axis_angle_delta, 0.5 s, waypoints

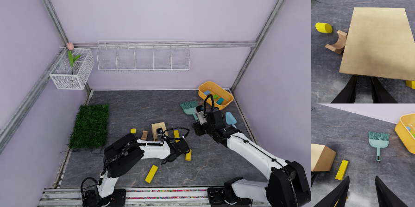R 334 -182 138, 66 24 -72, 34 -94 0, 55. L 267 29 30, 65 23 -72, 29 -96 -4, 28. Camera -126 59 878, 64 -1 -77, -1 -100 0

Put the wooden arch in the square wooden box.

right position: 0.0 0.0 0.0; gripper: 5.5
left position: -0.9 -0.5 3.6; rotation: -0.16 -0.07 -0.98 7.5; gripper: 5.5
